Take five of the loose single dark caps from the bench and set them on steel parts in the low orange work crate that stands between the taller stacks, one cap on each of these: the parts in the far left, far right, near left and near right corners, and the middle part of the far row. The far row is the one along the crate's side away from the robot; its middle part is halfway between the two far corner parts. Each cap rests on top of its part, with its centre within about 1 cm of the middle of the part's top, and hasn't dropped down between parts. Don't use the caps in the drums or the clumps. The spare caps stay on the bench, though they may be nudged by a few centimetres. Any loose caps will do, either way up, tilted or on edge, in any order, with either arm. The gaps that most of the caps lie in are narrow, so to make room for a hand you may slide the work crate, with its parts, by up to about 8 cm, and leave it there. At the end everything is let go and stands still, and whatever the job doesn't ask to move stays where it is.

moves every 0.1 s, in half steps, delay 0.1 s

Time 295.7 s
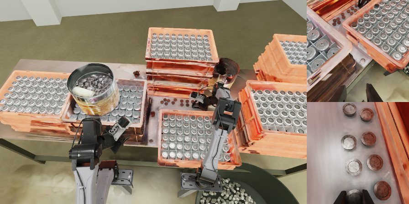C557 R566740400438576520525496597022 L471677322558564551566500425026

R462288454508492502490
R446302421507490504490
R425348383501492504490
R414390358498494506490
R407428347496500505490
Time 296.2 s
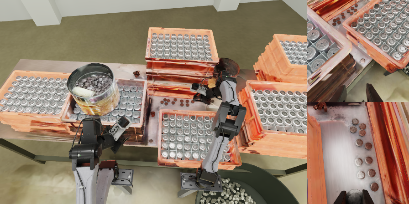C557 R559710391438576521521491597022 L471677322558564551566500425026

R412444357501506504490
R418458372507512504490
R422464384510516503490
R423474388510522503490
R424480391510526503490
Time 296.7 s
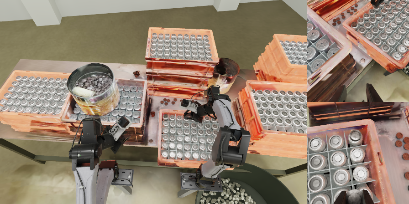C557 R541707359438577516523498597022 L471677322558564551566500425026

R427488394510532501490
R432494400508538501490
R431496404511536504490
R431498404513534506490
R436498418514528509490
